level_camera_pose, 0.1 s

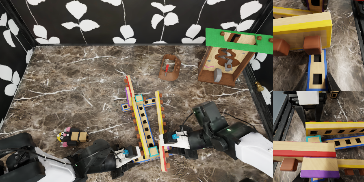R 104 625 160, -73 68 -2, -4 -2 100, 31. L -10 692 132, 83 53 18, 22 -1 -98, 31. Camera 712, -1 85 53, 100 1 0
R526656290427568498496498600031 L497673283583553518522499402031

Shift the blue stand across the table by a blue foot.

R523654289424565497494497600000 L496675284580555521526500403000
